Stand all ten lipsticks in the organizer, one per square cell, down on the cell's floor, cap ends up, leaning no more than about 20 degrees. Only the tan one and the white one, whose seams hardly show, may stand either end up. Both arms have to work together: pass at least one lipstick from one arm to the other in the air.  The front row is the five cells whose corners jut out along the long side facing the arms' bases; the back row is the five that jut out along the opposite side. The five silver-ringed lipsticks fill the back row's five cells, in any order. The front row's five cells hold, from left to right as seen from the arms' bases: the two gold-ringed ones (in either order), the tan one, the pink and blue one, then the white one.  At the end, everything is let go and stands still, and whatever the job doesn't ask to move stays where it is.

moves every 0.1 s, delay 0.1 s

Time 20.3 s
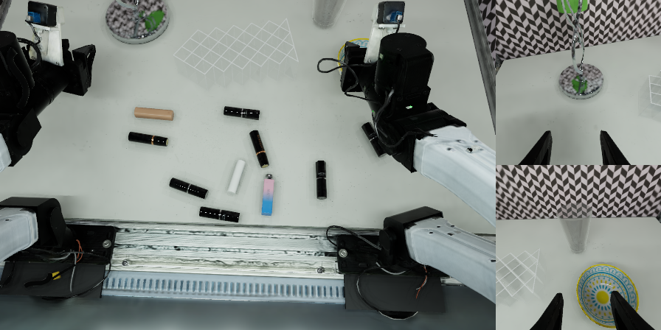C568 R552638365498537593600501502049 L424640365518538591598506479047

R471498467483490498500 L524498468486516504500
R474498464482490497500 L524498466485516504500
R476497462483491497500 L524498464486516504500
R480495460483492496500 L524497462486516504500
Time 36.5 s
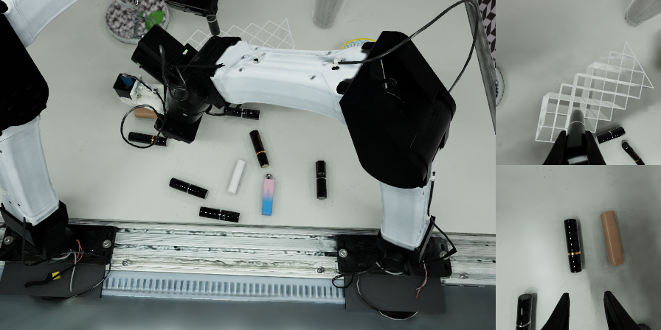C568 R464660335460591513525497597036 L482636382526591533591488460019

R491511493497495489500 L478511510499497511490
R497510492497496490500 L482508508499497508490
R499510493497496491500 L484509505499498507490
R499509493498496492500 L486509503499498505490
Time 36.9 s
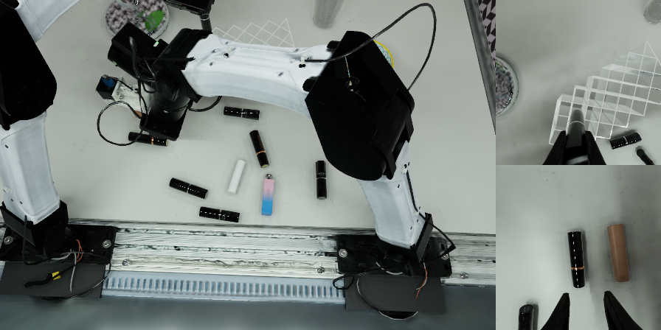C568 R459662335465593510522498598036 L479638385519592535592496461019

R496508494498496492500 L487510503499498505490
R496508493498496492500 L487512503498498504490
R496508494498497493500 L487514503498498504490
R498509494498497493500 L487516502498498505490
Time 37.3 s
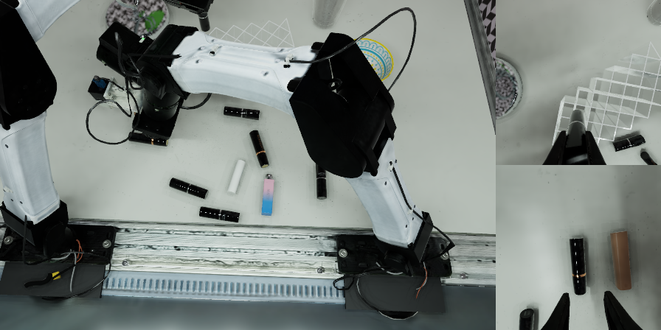C568 R456662335468594508520498598036 L479638386518591537592497461019

R501508493498497493500 L488516501497498505490
R502507494498497494500 L489514500497498504490
R504506493499498495500 L490512500497498503490
R505506493499498495500 L490511500497498503490
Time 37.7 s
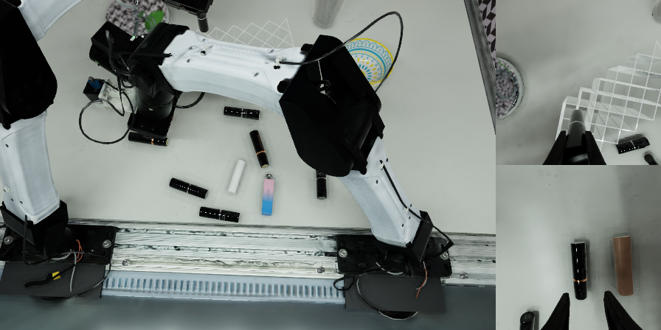C568 R454663335470595507519499598036 L478639387517591537592498461019

R504506494499498496500 L490511500497498503490
R504506494499498496500 L490511499497498503490
R503505495499498497500 L491510499497498503490
R502504497 L493508498498499503490
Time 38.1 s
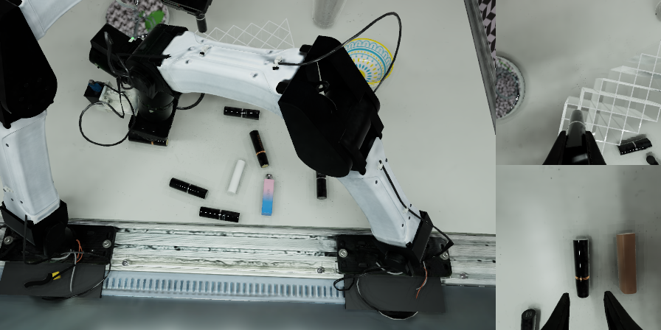C568 R455663334472596506518499598036 L477640387516592537592499462019

L496504498
L498501498
L499500498
hold
